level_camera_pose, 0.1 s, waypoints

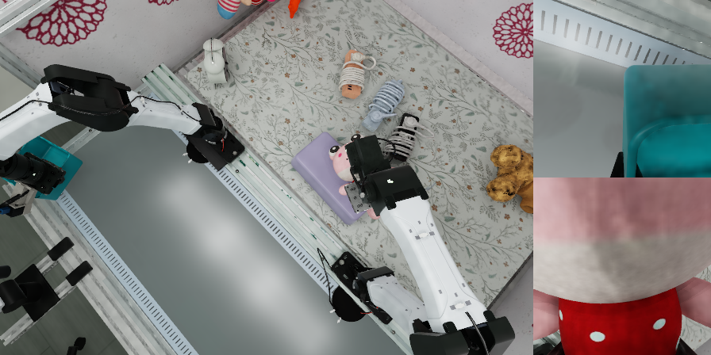R 257 713 151, 31 93 19, 88 -36 30, 63. L -549 772 194, -3 100 6, -88 -5 47, 3. Camera 863, 0 97 25, 100 0 0
R564678288531593519588464530063 L363693299497600506412495547003

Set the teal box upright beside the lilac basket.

R561680290530593521588465533024 L364689298497600503412495547000
